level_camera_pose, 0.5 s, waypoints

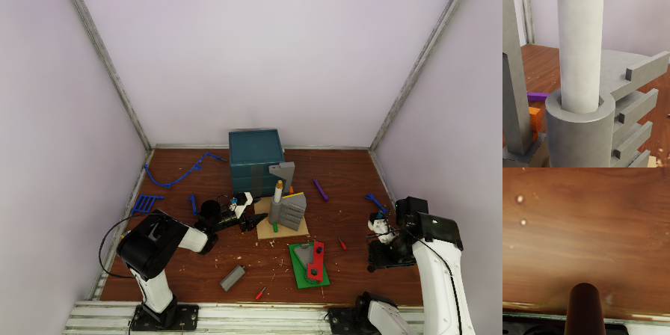R 377 701 235, 1 100 9, 100 -2 8, 44. L 34 725 423, 93 3 36, 36 -1 -93, 63. Camera 874, 0 77 64, 100 0 0
R594675309501600509600498508044 L509681356593503536536499407063

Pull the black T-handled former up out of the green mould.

R611687304500599517599497516000 L509681356593502536536499407064
